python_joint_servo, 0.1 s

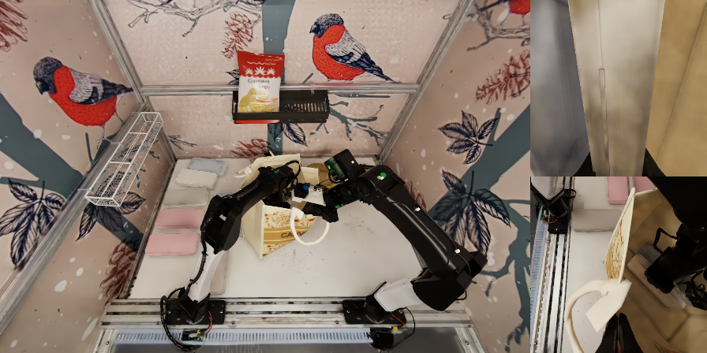R joints 34 84 98 -77 -30 -47, 218 -59 300, 4 64 -77, 100 -3 2, 4. L joints -38 129 114 -73 8 10, 339 12 75, -6 -12 -99, -74 -67 12, 27. Camera -124 58 887, 64 1 -77, 0 -100 -1
right.servo_j([0.598, 1.471, 1.717, -1.336, -0.520, -0.828])
right.gripper.move(0.004)
left.servo_j([-0.664, 2.247, 1.989, -1.266, 0.142, 0.169])
left.gripper.move(0.027)

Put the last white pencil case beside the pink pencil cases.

right.gripper.move(0.000)
left.servo_j([-0.665, 2.235, 1.996, -1.267, 0.139, 0.171])
left.gripper.move(0.021)
